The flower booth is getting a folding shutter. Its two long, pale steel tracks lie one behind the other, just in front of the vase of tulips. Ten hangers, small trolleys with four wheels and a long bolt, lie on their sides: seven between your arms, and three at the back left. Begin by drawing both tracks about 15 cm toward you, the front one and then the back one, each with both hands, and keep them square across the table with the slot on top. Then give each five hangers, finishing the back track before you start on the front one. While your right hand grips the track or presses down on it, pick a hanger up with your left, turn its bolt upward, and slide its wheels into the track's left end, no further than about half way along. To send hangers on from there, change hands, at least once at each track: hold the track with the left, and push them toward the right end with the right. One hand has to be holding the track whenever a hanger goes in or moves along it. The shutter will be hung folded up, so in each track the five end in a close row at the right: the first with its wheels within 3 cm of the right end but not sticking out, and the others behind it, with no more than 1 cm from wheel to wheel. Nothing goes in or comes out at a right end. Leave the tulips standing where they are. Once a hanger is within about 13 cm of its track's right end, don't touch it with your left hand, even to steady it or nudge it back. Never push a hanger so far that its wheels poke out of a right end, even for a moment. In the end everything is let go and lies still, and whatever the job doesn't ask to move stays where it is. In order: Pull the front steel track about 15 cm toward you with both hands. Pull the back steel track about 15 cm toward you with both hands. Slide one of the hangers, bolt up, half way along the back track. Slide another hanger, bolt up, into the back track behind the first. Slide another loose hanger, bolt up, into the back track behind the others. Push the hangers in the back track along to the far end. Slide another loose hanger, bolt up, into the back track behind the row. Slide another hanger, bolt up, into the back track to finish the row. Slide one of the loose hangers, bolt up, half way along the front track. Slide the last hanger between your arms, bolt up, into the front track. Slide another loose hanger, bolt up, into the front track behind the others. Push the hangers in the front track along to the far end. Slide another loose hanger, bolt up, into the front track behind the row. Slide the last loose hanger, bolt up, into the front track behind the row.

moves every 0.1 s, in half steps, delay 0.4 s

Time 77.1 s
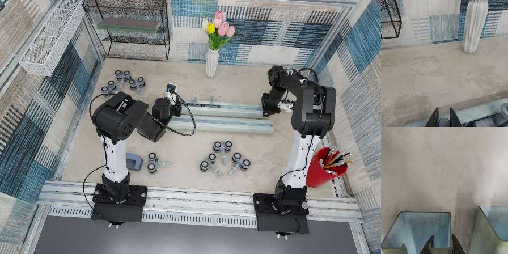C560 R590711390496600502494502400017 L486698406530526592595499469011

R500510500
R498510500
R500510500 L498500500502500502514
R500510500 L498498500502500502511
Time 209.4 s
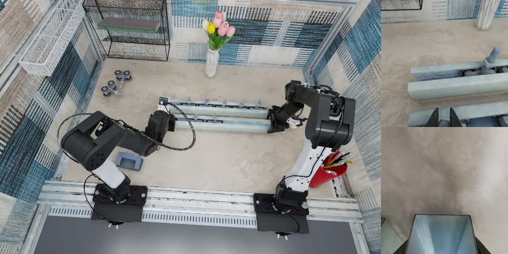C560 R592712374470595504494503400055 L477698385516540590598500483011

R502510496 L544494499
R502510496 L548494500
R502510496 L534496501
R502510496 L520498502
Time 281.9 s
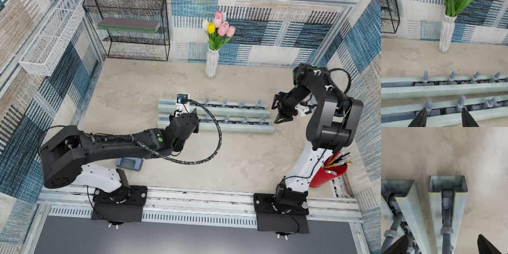C560 R593692377471596502494501400071 L502669368526533591596483479036

R498460500508500497500 L475528494493496519500
R498464502508500499500 L482528495495498516500
R498476500 L486522497497500512500
R498492498 L492514497497500508500
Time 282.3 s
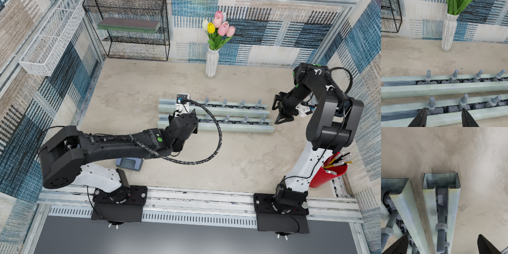C560 R593691375471596500494498400071 L500670367524534591597485480036

R498504498 L494508498
R498504500
R498504502
R498504500 L502496502
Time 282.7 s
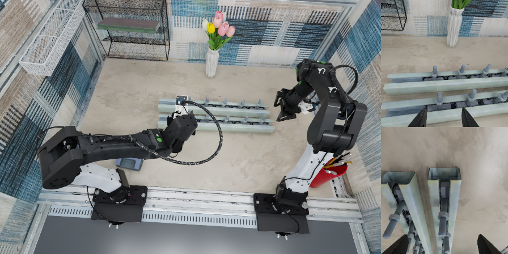C560 R593686375472596504494502400071 L498672367520537591598492482036

R498504500 L504496502
R498504500 L504498502
R498504502 L504498500
R498504500 L504496502
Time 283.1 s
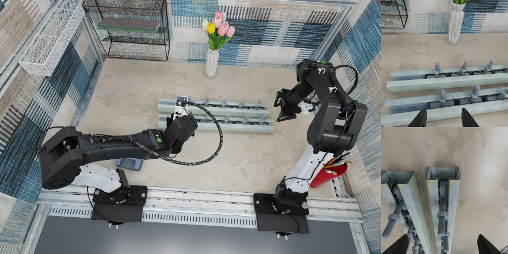C560 R593686375472596503494502400071 L497674367519539590598494482036

R498504500 L502498502
R500504500 L502496502
R500504500 L504498500
R500504500 L504498500
R500504500 L502498502
R500504500 L502498502
R500504500 L502498500
R500504500 L504498500
R500504500
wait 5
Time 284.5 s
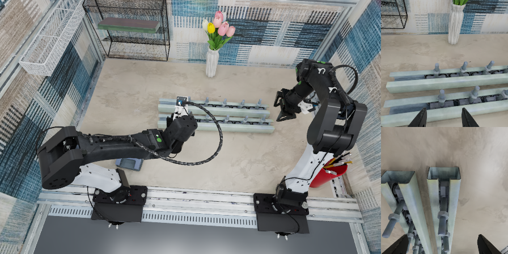C560 R593686375472596504494502400071 L498673367520538590598493482036

hold
hold
hold
hold
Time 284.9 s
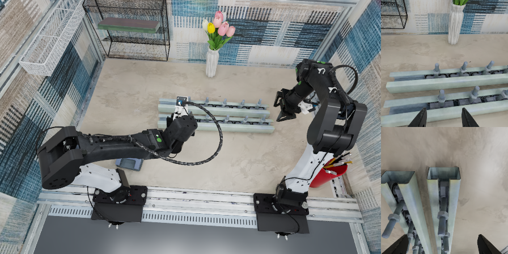C560 R593686375472596504494502400071 L498673367520538590598493482036

hold
hold
hold
hold
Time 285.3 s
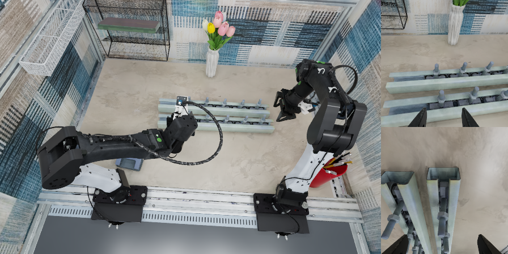C560 R593686375472596503494502400071 L498673367520538590598493482036

done
